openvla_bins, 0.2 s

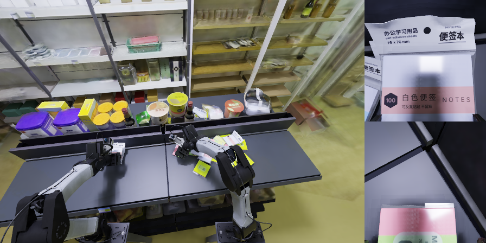R -15 168 921, -46 30 84, 40 -77 50, 92. L -397 206 847, -3 8 100, 100 -2 3, 76. Camera 854, -1 -65 -76

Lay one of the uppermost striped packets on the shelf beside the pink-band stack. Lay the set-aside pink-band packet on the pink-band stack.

127 128 128 128 128 128 254 124 131 134 127 128 128 96
